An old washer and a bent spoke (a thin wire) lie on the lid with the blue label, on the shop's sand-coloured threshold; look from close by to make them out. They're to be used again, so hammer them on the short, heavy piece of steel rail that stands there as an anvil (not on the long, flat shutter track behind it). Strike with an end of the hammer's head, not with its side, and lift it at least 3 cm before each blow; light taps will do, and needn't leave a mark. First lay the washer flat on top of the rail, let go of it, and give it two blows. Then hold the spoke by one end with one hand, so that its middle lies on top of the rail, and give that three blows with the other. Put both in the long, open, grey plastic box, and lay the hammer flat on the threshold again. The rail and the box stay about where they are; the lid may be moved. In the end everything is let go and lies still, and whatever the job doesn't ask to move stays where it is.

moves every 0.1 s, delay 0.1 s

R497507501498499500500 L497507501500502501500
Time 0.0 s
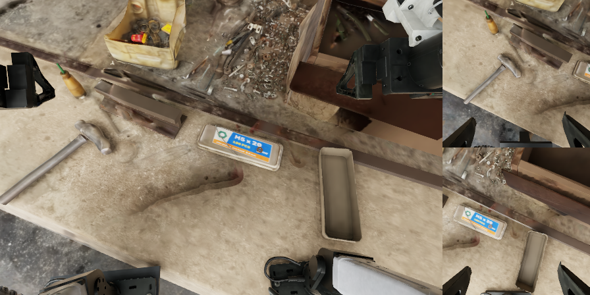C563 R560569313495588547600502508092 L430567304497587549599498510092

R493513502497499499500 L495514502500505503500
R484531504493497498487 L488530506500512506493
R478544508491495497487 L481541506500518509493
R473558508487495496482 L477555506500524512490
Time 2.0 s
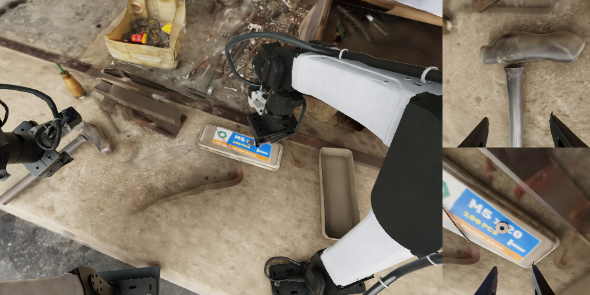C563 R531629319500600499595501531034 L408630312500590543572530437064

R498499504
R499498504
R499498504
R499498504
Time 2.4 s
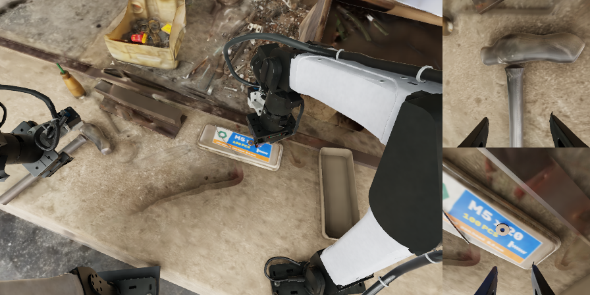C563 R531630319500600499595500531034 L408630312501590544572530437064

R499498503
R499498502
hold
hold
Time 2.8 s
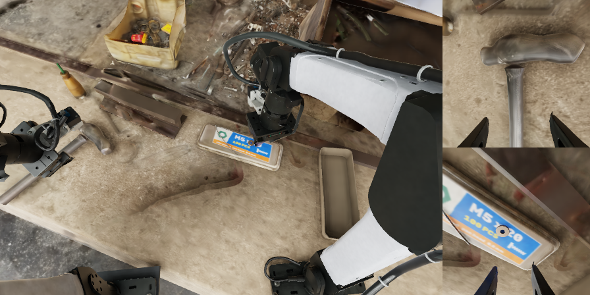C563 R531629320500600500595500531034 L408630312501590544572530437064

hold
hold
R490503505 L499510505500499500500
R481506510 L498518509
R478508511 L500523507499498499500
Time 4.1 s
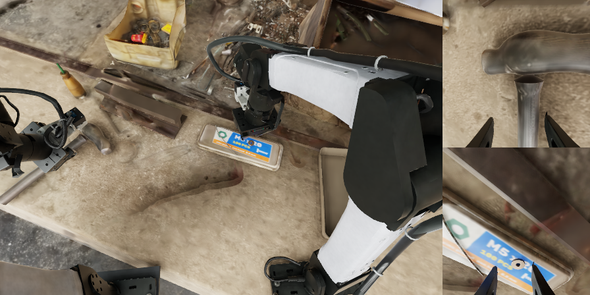C563 R523635327499600504595500531034 L405639318500589546573532439053

R507518489496500498500 L506510500497499500500
R507514488496500498500 L507510499497499499500
R507511489496500498500 L507510497496499499500
R506510489496500498500 L506510496496499499500
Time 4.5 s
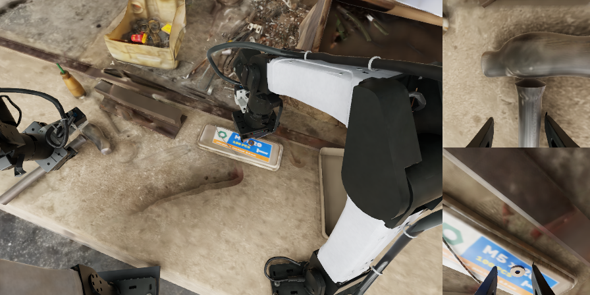C563 R524637326499600504595500531034 L405639319499588547573533440053

R506510489496500499500 L506510496496500499500
R506510489496500499500 L507510496496500499500
R505507491497500499500 L506510496496500499500
R503504495 L506510496496500499500
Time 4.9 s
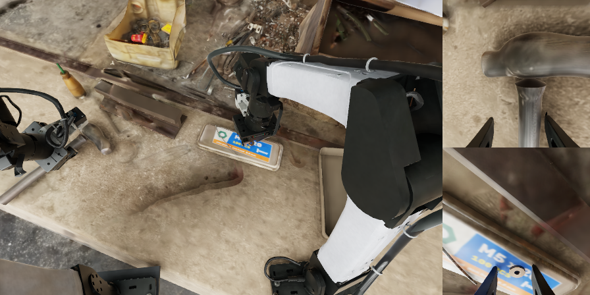C563 R524638325500600502595500531034 L405639319499588547573533440053

R502503496 L506509496496500500500
R502503496498500500466 L506507496496500499460
R502502496498500500466 L506505496496500499460
R500502496498500500484 L502501499498499501467
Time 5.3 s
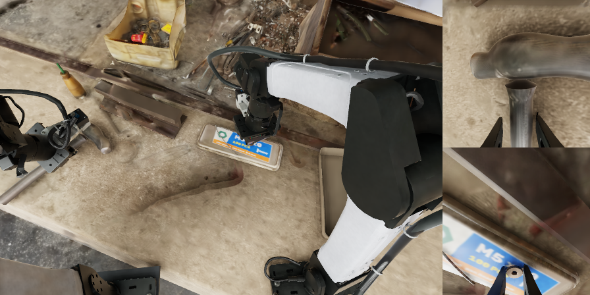C563 R525638325501600502595498531017 L407640318501589545573530439029

R500502496498500500484 L501501500499499501472
R500502496498500500484 L501501500499499501472
R500502497 L501501500499499501472
R500501497
R500501497
R500501498
R500501498
R499501498
R499501499
hold
R497497500 L501493500497497499490
R495493501 L502486500496496497490
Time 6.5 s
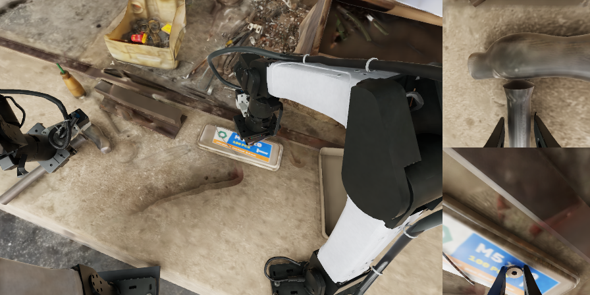C563 R525638325501600502595498531017 L407640318501590545573530439029

R488481504 L504466502493491490490
R480470510 L506448505492487485490
R464459523508497503490 L509436515495482481490
R452452534514494506490 L510428529500480481490
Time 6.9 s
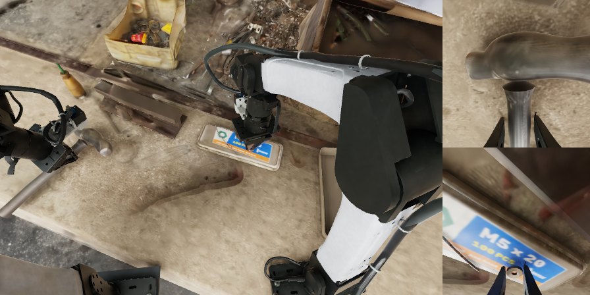C563 R523636321504600493595499532017 L411636311512596525582505442030

R443453537516491507490 L517424538504477477490
R439457536516488508490 L527426538505475471490
R437463534516487508490 L535436534506474467490
R436465533516486508490 L539443531506473464490
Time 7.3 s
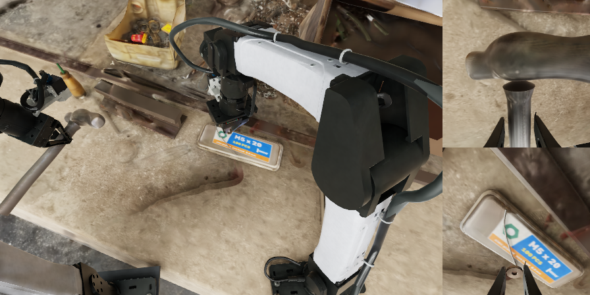C563 R506627328499600502590501543017 L414621316527595519592481465029

R435469533515486508490 L542448530508473462490
R434473533515486508490 L545449529510473459490
R437478531514487507490 L547449529513473457490
R440481528513488507490 L550451526514473454490
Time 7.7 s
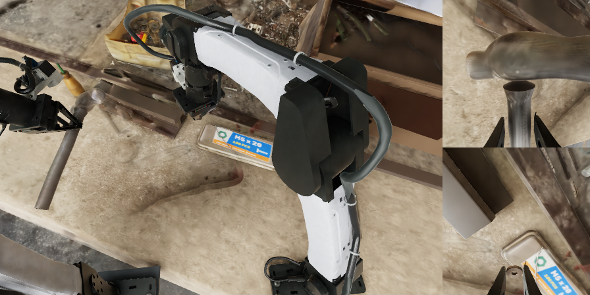C563 R484623336492599510582501557017 L423615323549582530587450495029

R448481525512490506490 L552450520516474452490
R456480523511492506490 L553442515519475451490
R467478519511494506490 L551433514523477450490
R475478517510496506490 L551430509523480448490
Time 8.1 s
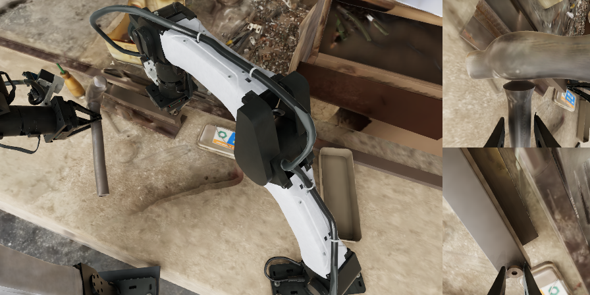C563 R472625340489599512577501563017 L430619330555563555570430510029

R484476513509497505490 L549434500518486449490
R488477511508498504490 L547443491511493451490
R490477509508498504490 L539454488504499459490
R490478509508499504490 L529461490501502469490
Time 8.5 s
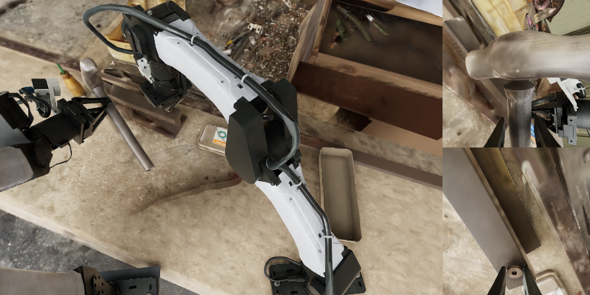C563 R469625342487598513576501565017 L438610335553525581540408502029

R491478509508499504490 L518464494502504481490
R491478509508499504490 L511466497505505491490
R493481507507499503490 L509469498507506497490
R495486506505499502490 L508469498509506500490
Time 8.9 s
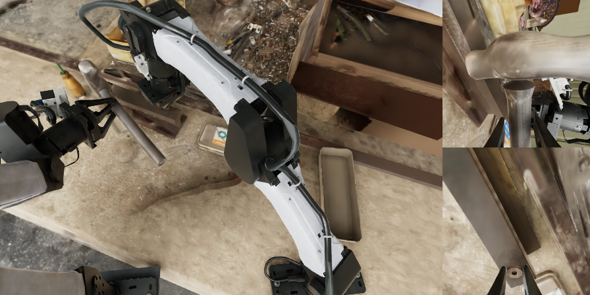C563 R467622342485598516575501566017 L442609333555518582517402509029

R498490505504500502490 L508468498510507502490
R500494503 L508468498511507502490
R503499500 L508469499511506503490
R504498497 L506472500510505503490
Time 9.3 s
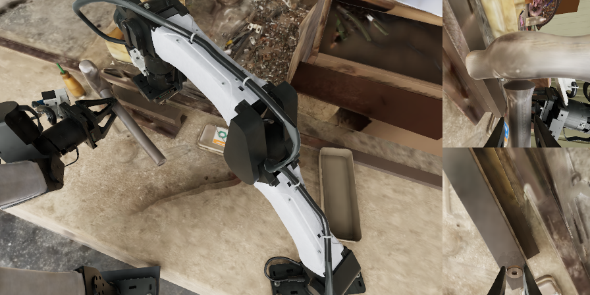C563 R465620344483597520575500566017 L442607333557516581516402508029

R503495498 L503479501507503503490
R503495498 L501487502504501502490
R502494499 L498493504503500502490
R500493500 L497495505
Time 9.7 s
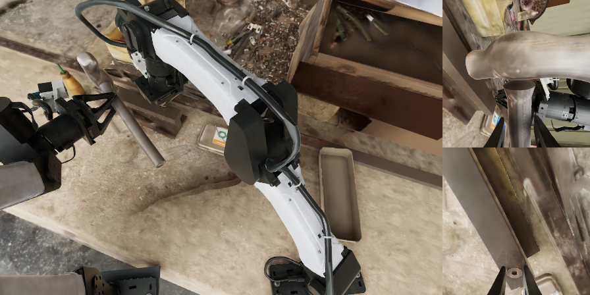C563 R466621343484597519575500566017 L445602332560511579518402501029

R500495501 L497497504
R500497501 L497499503
L498501501
L498502501
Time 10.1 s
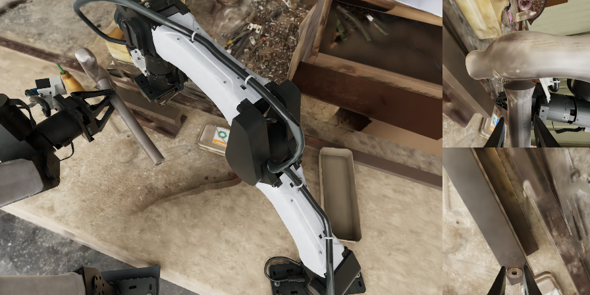C563 R466619343483597519575500566017 L444601333560511579519402499029

L498502501
R498505498498500499490 L498502501
R496508496497500498490 L498502501
R493512496497500498490 L499502501
